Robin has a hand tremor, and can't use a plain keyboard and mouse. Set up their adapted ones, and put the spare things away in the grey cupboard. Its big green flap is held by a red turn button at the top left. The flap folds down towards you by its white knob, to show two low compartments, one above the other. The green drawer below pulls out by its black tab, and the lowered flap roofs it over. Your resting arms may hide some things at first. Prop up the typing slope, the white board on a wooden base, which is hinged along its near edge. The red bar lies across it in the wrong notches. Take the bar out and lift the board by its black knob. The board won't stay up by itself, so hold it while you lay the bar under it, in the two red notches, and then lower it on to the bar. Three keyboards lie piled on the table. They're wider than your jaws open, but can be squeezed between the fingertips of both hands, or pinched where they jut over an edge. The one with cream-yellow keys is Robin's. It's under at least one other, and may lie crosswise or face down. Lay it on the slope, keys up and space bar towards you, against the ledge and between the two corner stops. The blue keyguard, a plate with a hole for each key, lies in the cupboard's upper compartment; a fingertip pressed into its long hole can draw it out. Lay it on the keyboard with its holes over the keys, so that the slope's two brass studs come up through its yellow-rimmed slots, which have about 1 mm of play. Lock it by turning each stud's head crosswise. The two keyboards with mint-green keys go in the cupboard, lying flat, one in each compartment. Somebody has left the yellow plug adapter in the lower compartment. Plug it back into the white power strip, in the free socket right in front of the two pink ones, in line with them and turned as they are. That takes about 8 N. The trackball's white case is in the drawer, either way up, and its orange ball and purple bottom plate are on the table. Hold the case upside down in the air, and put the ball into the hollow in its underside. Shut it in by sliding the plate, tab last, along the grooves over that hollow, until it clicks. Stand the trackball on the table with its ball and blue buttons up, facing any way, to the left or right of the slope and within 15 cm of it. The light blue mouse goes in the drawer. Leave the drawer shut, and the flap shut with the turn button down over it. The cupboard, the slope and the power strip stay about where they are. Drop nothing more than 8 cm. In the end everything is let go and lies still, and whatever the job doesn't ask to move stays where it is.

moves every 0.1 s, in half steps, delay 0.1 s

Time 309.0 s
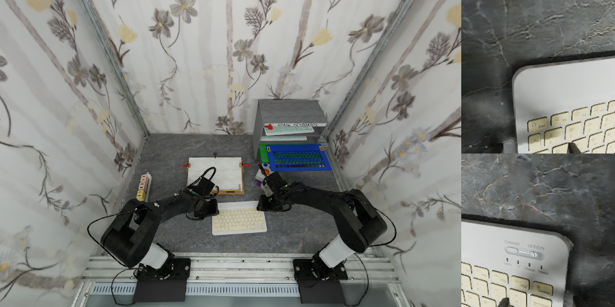C551 R540716339465594507593534511040 L484717332535593512593464505041

R504504491
R502502493
hold
hold
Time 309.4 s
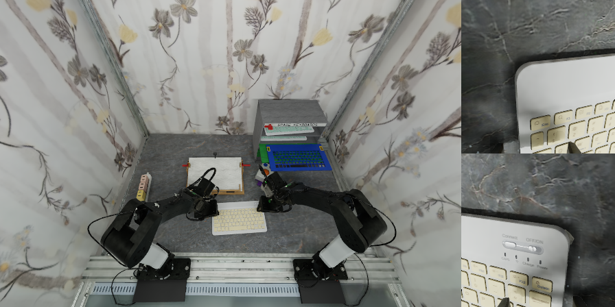C551 R541717338466594505594534511040 L484717331534593511593465505041

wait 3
R497500503 L505500503
R492502502 L509500504
R488502503 L516502504
R486502504 L518502506
